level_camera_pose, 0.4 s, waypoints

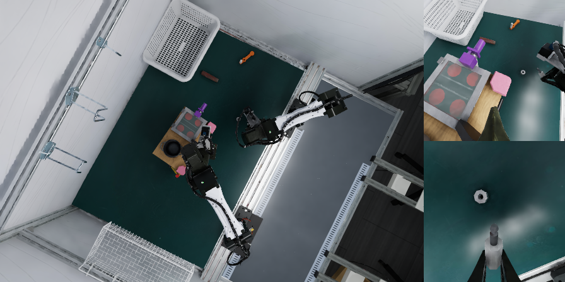R 196 1311 120, -18 97 15, 87 9 49, 17. L -21 1121 62, 12 71 69, 98 1 -18, 0. Camera 1378, 0 100 4, 100 0 0
R549828280482597515587509549017 L495780266512571569598501482000

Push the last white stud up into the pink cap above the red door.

R530818278441569541570519569000 L498785276523571567594501467000
